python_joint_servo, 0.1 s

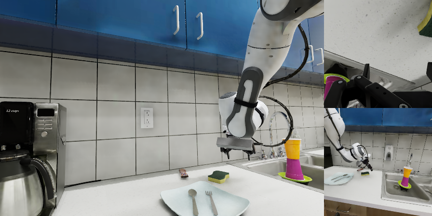R joints 24 25 -38 -123 -25 164 64, 637 -174 227, 30 -41 -86, 79 61 -2, 87. Camera 14 457 417, 93 -35 8, -35 -94 -2
arm.servo_j([0.427, 0.443, -0.666, -2.145, -0.436, 2.862, 1.108])
arm.gripper.move(0.087)

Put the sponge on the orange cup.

arm.servo_j([0.587, 0.474, -0.760, -2.162, -0.498, 2.833, 1.298])
arm.gripper.move(0.088)
